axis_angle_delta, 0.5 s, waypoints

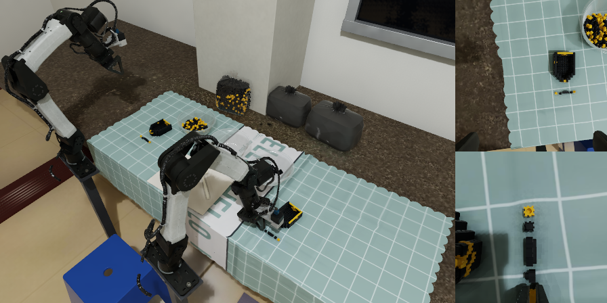R 300 -414 15, 6 -46 -89, -100 -7 -3, 5. L 274 356 310, 46 -1 -89, 2 -100 2, 94. Camera -197 -759 921, 51 52 -69, 71 -70 0

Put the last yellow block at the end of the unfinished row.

right position: 0.0 0.0 0.0; rotation: -0.92 0.37 -0.14 0.1; gripper: 1.6
left position: 0.0 0.0 0.0; rotation: 0.36 -0.15 -0.92 0.1
